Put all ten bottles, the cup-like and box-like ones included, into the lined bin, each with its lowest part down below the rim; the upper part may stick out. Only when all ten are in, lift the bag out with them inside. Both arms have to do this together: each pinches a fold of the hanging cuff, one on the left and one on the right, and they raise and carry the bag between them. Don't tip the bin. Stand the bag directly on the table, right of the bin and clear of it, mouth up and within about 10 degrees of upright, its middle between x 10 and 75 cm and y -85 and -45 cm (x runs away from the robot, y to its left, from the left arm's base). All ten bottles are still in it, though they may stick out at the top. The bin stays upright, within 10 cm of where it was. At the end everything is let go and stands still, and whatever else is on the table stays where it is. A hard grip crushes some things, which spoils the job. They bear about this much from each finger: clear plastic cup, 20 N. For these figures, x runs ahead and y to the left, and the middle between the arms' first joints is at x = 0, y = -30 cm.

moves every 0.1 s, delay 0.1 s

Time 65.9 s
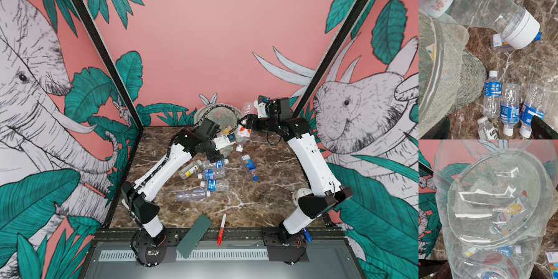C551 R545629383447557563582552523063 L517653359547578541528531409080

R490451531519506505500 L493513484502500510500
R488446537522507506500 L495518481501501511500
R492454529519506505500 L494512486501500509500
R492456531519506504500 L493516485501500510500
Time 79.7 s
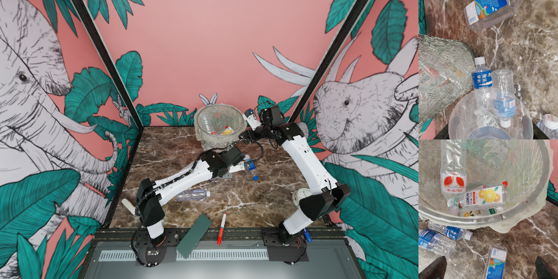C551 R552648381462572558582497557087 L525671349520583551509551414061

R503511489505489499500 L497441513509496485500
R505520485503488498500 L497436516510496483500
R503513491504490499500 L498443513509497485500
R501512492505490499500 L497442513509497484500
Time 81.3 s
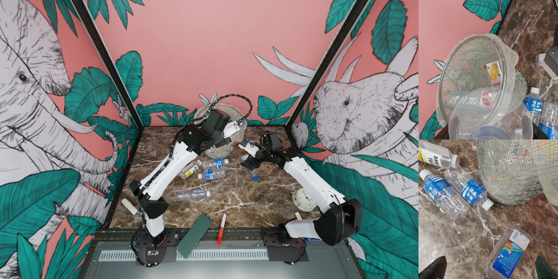C551 R551674362452577543555488582087 L522628371538557572542559431061

R477512496502491493500 L509454529511500480500
R470514494501489492500 L510450537512499478500
R478514498500492493500 L509455529511500480500
R477516500499493492500 L509459529511500479500
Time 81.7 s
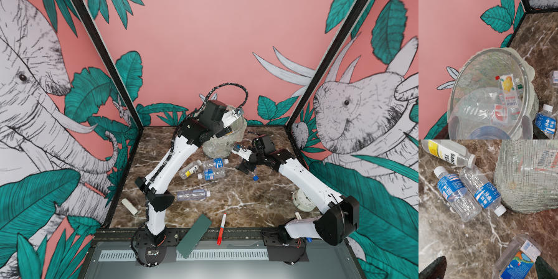C551 R543676358452579538545485588087 L522622381542549577550558436061

R471514499500492491500 L510461530510500478500
R465513498500490490500 L510460535510499477500
R463512499501489490500 L509468537508498476500
R464512500501490489500 L507476534506497476500
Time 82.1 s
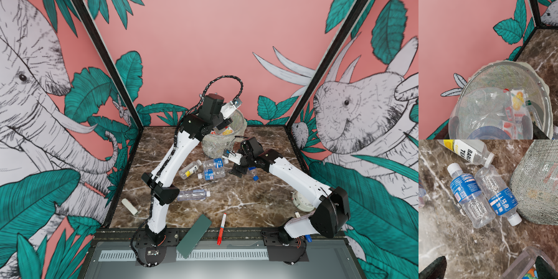C551 R533681355454583533534482592087 L523619391544541579559553439061

R467512499500491489500 L506478529505497477500
R465514499499490489500 L506486529502496478500
R465515500499490488500 L505496530498496478500
R467515500499490489500 L503497527497496479500
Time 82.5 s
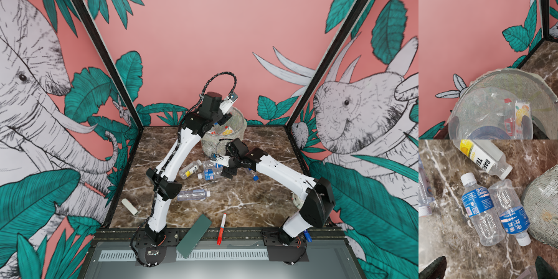C551 R520684354458586528521479595087 L524623400544538581569543442061

R466518500499489488500 L499495522496495479500
R466519501499489487500 L498492518496494479500
R467519502499489488500 L498489515496495480500
R469522502498489488500 L497493513495495482500
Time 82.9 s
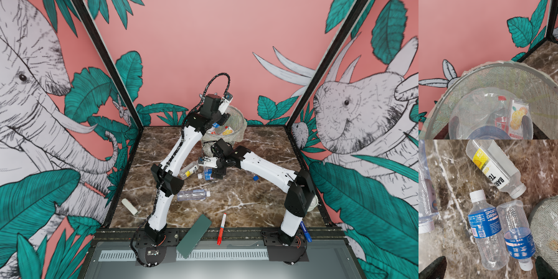C551 R507687354462589524508477597087 L522633407542544579578527444061

R475523502498489488500 L497496511495495484500
R478523502498490489500 L496499507494496486500
R487520500498492490500 L499494505497498489500
R493520499498493491500 L500496505497498490500
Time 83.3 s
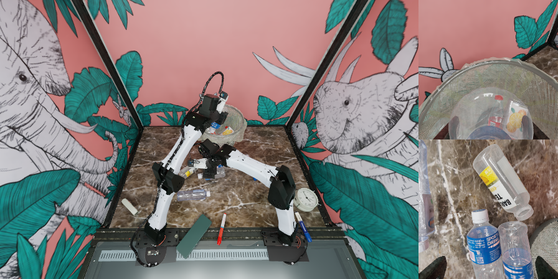C551 R496692355467592520495477597087 L520637410541546578584513448061

R496520500498494492500 L500498505497499491500
R496521501498494492500 L500494504498499491500
R496521501498495493500 L499488504500499491500
R496520500498495493500 L500487504501499492500
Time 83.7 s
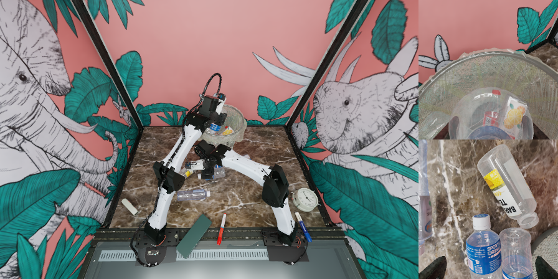C551 R495695355470594518490478597087 L519641411540551576586508449061

R498519499498496494500 L501486504502500492500
R498518500498496495500 L501486504502500493500
R500519499498497495500 L501485504502500493500
R500518500498497495500 L501486504502500493500
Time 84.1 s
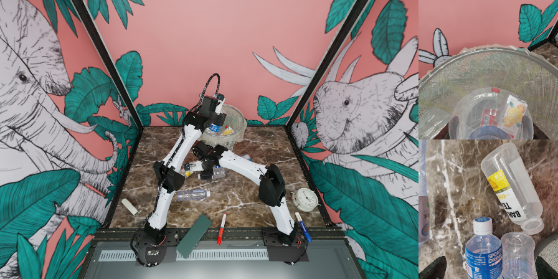C551 R494698355471594517486479597087 L518643411540553575587505451061

R500516500498498496500 L501484503503500493500
R500514500498498496500 L502482502504501494500
R500513500498499496500 L502481502505501494500
R500512500498499496500 L502481502505501494500
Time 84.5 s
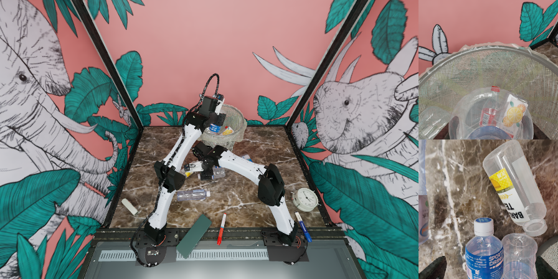C551 R494699355472595516485479597087 L518644412540554574587503451061

R500512500498499496500 L502481502505501494500
R500511500499499497500 L502477502506501494500
R500511500499499497500 L502475502506501494500
R500511500498499497500 L502475502506501494500
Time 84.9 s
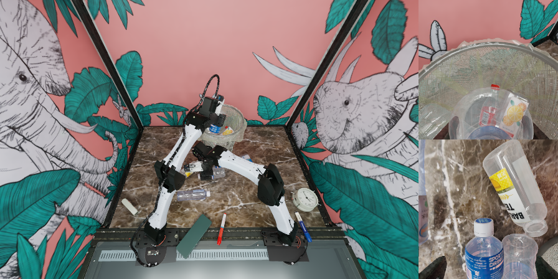C551 R494699355472595516485479597087 L518646412539555574587503451061

R501511499498499496500 L502475502506501494500
R500511499498499496500 L502477503506501494500
R500511499498499496500 L502479503506501494500
R501511499498499496500 L502479503506501494500
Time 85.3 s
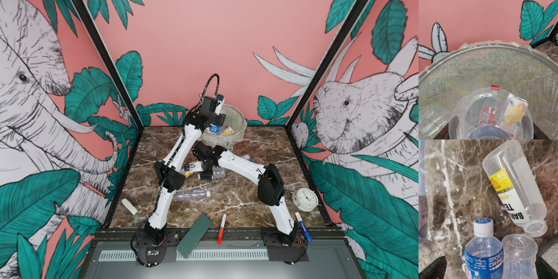C551 R493699355472595516485479597087 L518645411540554574587503451061

R501511499498499496500 L502479503506501494500
R501511499498499496500 L502475503507501493500
R501511499498499496500 L502474503507501493500
R501511499498499496500 L501475502507501494500
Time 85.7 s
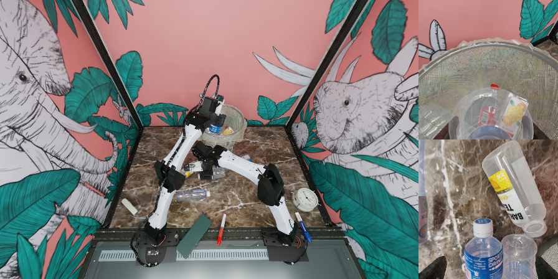C551 R493699355472595516485479597087 L518646412540555573587502451061

R501511499498499496500 L501473502507501494500
R501510499499499497500 L501474502507501494500
R502506499 L501473501507500494500
R501502499 L501473501507500494500
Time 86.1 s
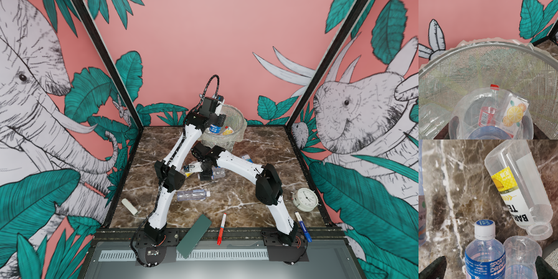C551 R493702355474595515484480597087 L519647412540555573587502451061

L501473501507500494500
R501501499 L501473501507501495500
R501501499 L501473501507501495500
R501501499 L501473501507501495500
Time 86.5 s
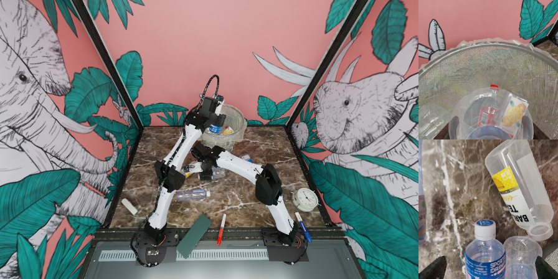C551 R493702355474595515484480597087 L519647412540555573587502451061

R501501499 L501473501507501495500
R501501499 L501473501507501495500
R501501500 L500474501507500495500
R502501500 L500479501505500496500
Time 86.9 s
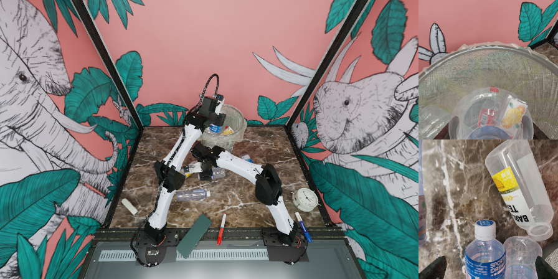C551 R493702355474595515484480597087 L519644413542552575587501451061

R502501500 L500484499504500497500
L499487498503500498500
L499493498
L499494498
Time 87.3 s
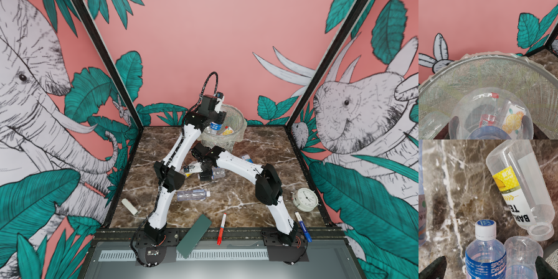C551 R493702355475596515484480597087 L519641413542549576587501451061

L499494498
L499495498
L499494498
L499495498
R499502501500500500495 L499494498
R498504501500500500495 L499495498
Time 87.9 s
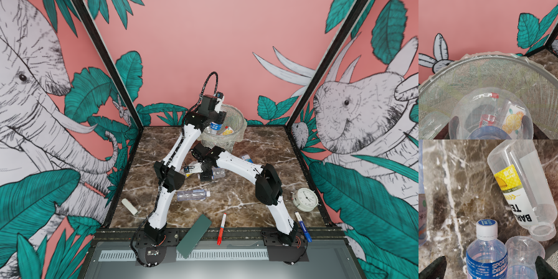C551 R494703355475596515483481597087 L519641413542549576587501451061

R498505501500500500490 L499494498
R498508501500500500490 L499495498
R498511501499500500490 L499495498
R498510501499500499490 L499495498
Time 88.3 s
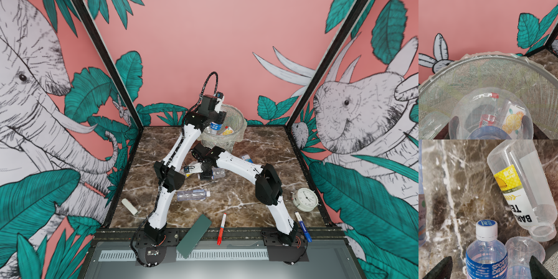C551 R494703355475596515483481597074 L519641413542549576587501451061

R496510501500500500490 L499497498
R496512501500500500490 L500500499500500500500
R496513501499500499491 L500502499
R496514501499500499494 L500502499499500500500
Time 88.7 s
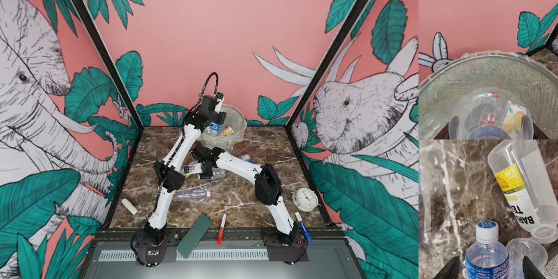C551 R494704355475596515483481597059 L519642413542550576587501451061

R496514501 L500505500
R496512502 L500506500
R496513502 L500509500498500501500
R496515501 L500507499
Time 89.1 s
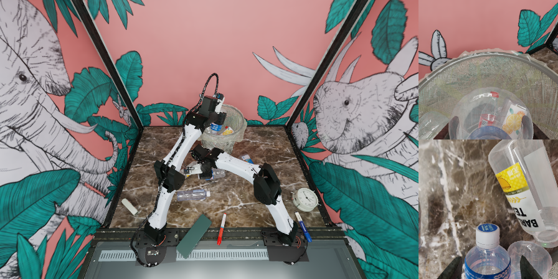C551 R493706355475596515483481597056 L520644413543550575587501450061

R497516500 L499506500498500501500
R497517500 L499509500
R497516500 L499511501497499502500
R496515501 L499514501497499502500
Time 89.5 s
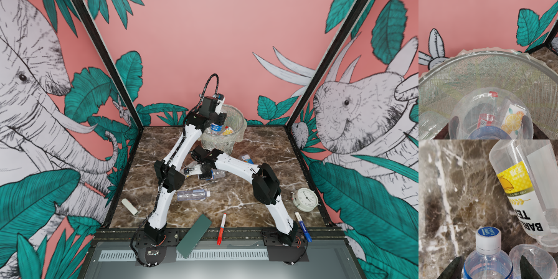C551 R493709355475596515483481597056 L520644413543551575587500450061

R496515501 L499516502496499502500
R496516501 L500519502496500503500
R497516500 L500521502496500503500
R497516500 L500524503495499503500
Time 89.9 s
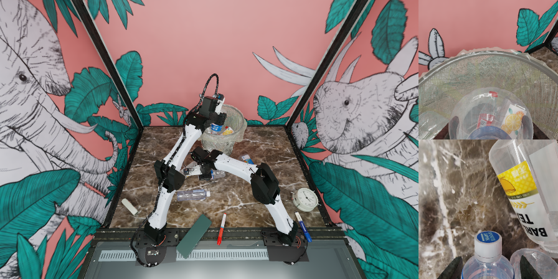C551 R492711356475596515483481597056 L520644413543551575587500450061

R497516500 L500526503494499504500
R500500500 L500500500500500500500
R500500500
hold
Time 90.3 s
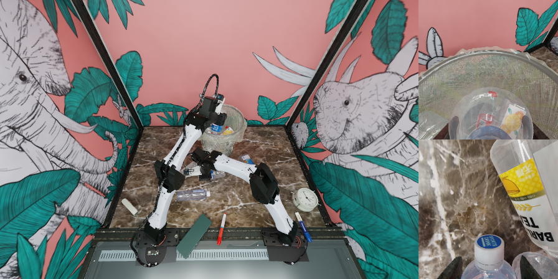C551 R492713356475596515483481597056 L520645413544551574586500449061

hold
hold
R497499501501500501500
R495498501
R494504501
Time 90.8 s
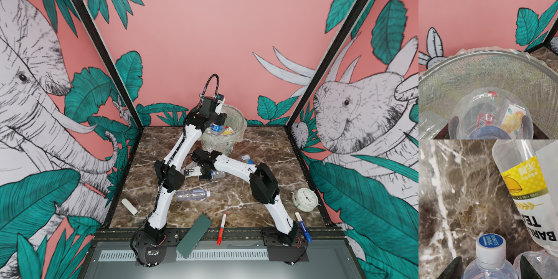C551 R493713355476596514483481597056 L520645413544551574586500449061

R494508502
R493511502
R495511501
R496515500
R497516499
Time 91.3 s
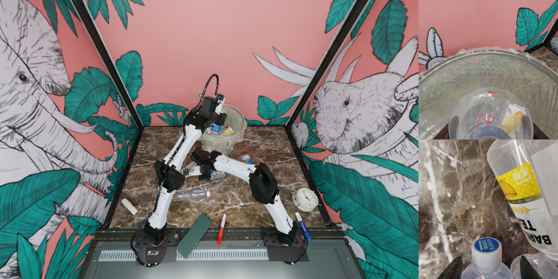C551 R491713356474595515484480597056 L520645413544551574586500449061

R497518499
R497519499
R497517499
R498514499
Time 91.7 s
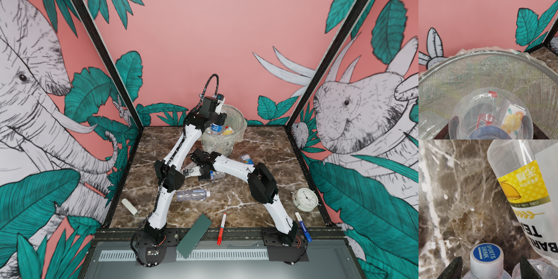C551 R491716357474595515484480597056 L520645413544551574586500449061

R498511498
R498509498
R499509498
R499509498
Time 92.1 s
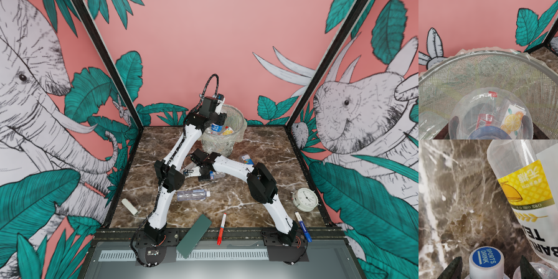C551 R491716357474595516484480597056 L520645413544551574586500449061

R499510498
R499510498
R499510498
R499510497
R499510497
R500509497
R499506498
R499505499
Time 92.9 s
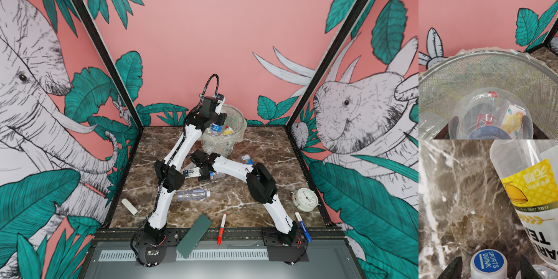C551 R491717357474595515483480597056 L520645413544551574586500449061

R499505499
R499505499
R499505499
R499505499
R499505499
R499504499
R500503499
R500502499
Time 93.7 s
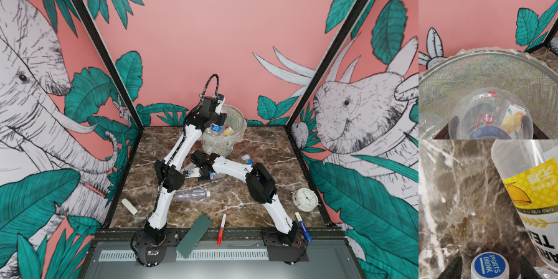C551 R490718356475595515483480597056 L520645413544551574586500449061

hold
hold
R501502499499500500495 L500501500500500500524
R501502498499500499495 L500500500500500500524
R501502498499500500490 L500499500500500500515
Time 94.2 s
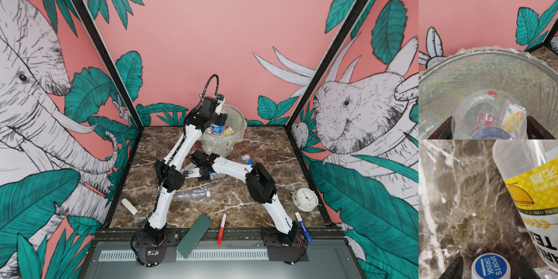C551 R491719356475596515483480597053 L520646413543551574586500449077

R501501498499500500490 L500496500
R501501498499500500490 L498491496
R501500498499500500490 L496486493501502500500
R502494498500501500490 L486481487500505501500
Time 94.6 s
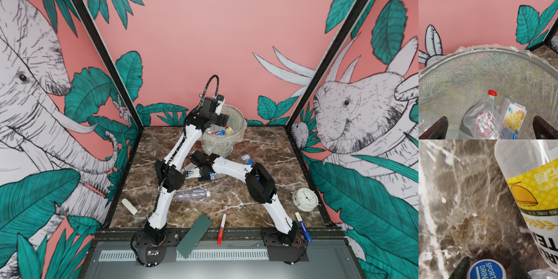C551 R491719356475596515483480597038 L520646413543552574586500450084

R502487498500501500490 L476476482499508502500
R504475497500501501490 L465472478498510503500
R505464497501502502490 L460474475498513504500
R505463497501502502490 L472481477498512503500
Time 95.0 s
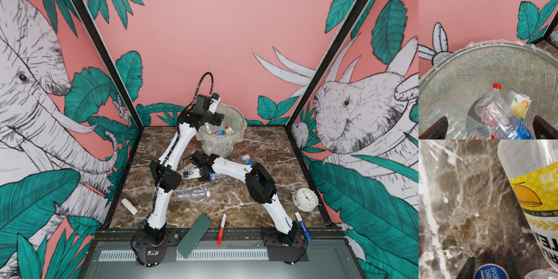C551 R491720355476596514483482597030 L510642411545555570584500446084

R505448499503503505495 L477488477497513504500
R505437501504504508495 L479497476496514505500
R505435501505504509495 L480501477495513505500
R507432502505505510505 L478498475496513504500
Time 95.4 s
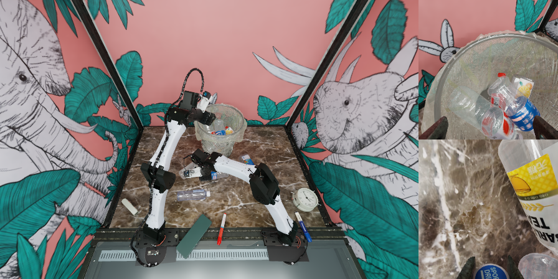C551 R493712354475596515484480597030 L502640408549558565580501440084

R509434502505506510500 L477496474496513504500
R512436502505507510500 L477498473496513504500
R510449501504506508500 L486500477496511503500
R512448502504507509500 L488501475496511503500
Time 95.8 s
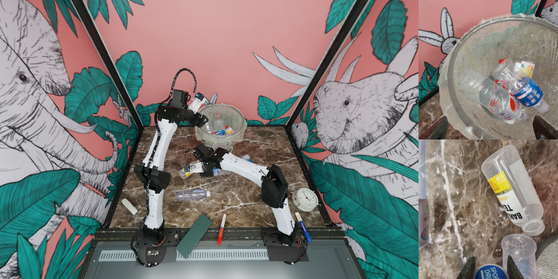C551 R493697354468593521488475596030 L492640404551562559575502434084

R514448503504507509500 L488504472496512504500
R517442504505508510500 L483507469495513504500
R514449504504507509500 L487504475496510503500
R514447504505507510500 L490505474496510503500
